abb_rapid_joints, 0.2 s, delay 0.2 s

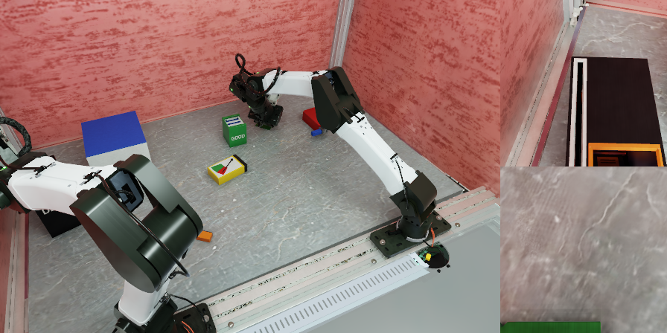R joints 20 152 134 -58 36 68, 553 -207 17, 37 -48 -79, -79 -62 0, 33. L joints 37 69 52 -16 22 14, 333 479 225, 84 17 -51, 19 -98 0, 40. Camera -322 261 701, 68 -30 -67, -41 -91 -1
T_ROB_R: MoveAbsJ [20.3,152.0,133.9,-58.5,35.7,67.9], vmax, fine, tool0;
T_ROB_R: g_MoveTo 33.3;
T_ROB_L: MoveAbsJ [37.4,69.0,51.9,-16.3,22.1,14.1], vmax, fine, tool0;
T_ROB_L: g_MoveTo 40.0;

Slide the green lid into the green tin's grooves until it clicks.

T_ROB_R: MoveAbsJ [20.4,152.0,134.2,-58.5,35.8,67.9], vmax, fine, tool0;
T_ROB_R: g_MoveTo 34.1;
T_ROB_L: MoveAbsJ [37.4,69.0,51.9,-16.3,21.9,14.1], vmax, fine, tool0;
T_ROB_L: g_MoveTo 40.7;
